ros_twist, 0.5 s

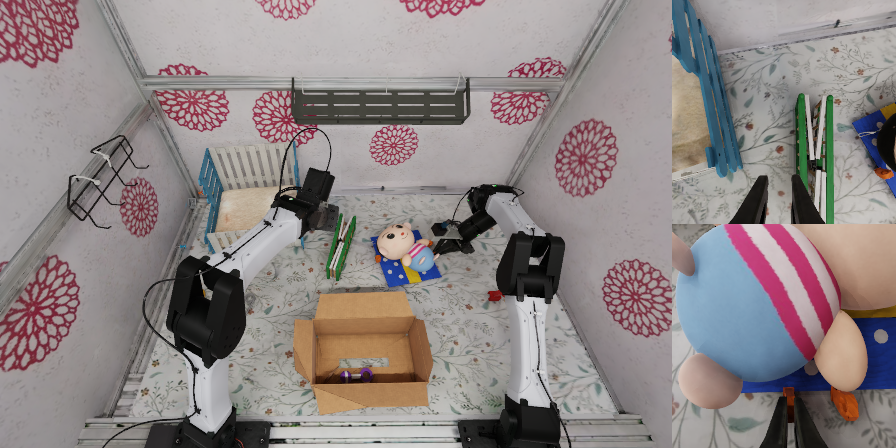R 468 -250 32, -11 62 -77, 98 22 4, 7. L 494 93 169, 64 -13 -76, -21 -98 0, 18. Camera -57 52 803, 64 1 -77, -1 -100 -1

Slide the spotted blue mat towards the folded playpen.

right_twist: {linear: {x: -0.001, y: -0.001, z: 0.000}, angular: {x: 0.00, y: 0.00, z: -0.01}}
right_gripper: {position: 0.000}
left_twist: {linear: {x: 0.000, y: 0.000, z: 0.000}, angular: {x: 0.00, y: 0.00, z: 0.00}}
left_gripper: {position: 0.017}
